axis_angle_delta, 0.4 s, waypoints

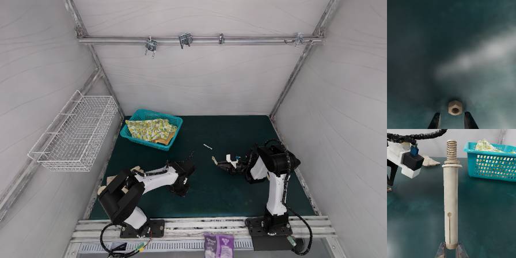R 304 -89 58, 16 98 -10, 99 -15 6, 10. L 162 135 20, -1 1 -100, -43 -90 0, 23. Camera -126 68 882, 65 -2 -76, -2 -100 1

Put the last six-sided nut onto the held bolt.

right rotation: -0.06 0.99 -0.14 0.1; gripper: 0.0
left position: 0.3 -0.4 -0.8; rotation: -0.79 -0.61 0.05 0.4; gripper: 2.4
